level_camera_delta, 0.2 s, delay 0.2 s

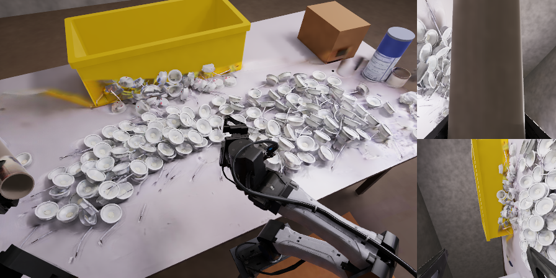R 53 560 457, -20 19 96, -5 98 -20, 92. L -524 574 324, 17 22 96, -22 -94 25, 70. Camera 874, 0 79 61, 100 0 0

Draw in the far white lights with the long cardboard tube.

R500500500500500500500 L494502499499499500458
